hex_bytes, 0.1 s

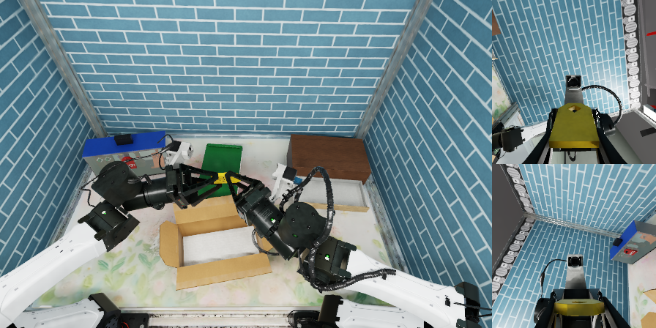R -19 467 341, -65 -10 75, 10 97 21, 39. L -58 471 343, 98 -14 16, -10 -97 -21, 40. Camera 875, 2 77 64, 100 -2 0

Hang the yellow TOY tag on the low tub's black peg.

800800800800800800FFF7FE8047A97FD7FA7F9697
